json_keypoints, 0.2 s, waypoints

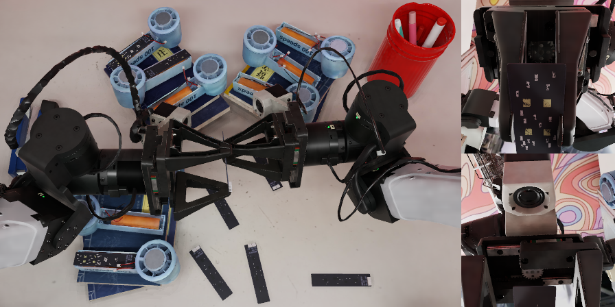R 252 -13 200, -9 100 1, -31 -2 -95, 19. L 219 1 211, 0 -100 -2, 29 -2 96, 74. Camera -2 -3 711, 44 -2 -90, -2 -100 1
{"right": {"points": [263.6, -132.8, 199.1, 258.3, -13.0, 218.6, 246.5, -13.7, 181.9]}, "left": {"points": [219.0, 121.1, 213.6, 232.3, 0.3, 256.4, 205.1, 2.0, 166.3]}}

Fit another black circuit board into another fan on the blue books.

{"right": {"points": [263.7, -132.7, 203.6, 254.3, -13.2, 214.9, 248.7, -13.5, 195.7]}, "left": {"points": [219.7, 121.1, 215.3, 233.6, 0.9, 259.5, 207.4, 1.4, 169.2]}}
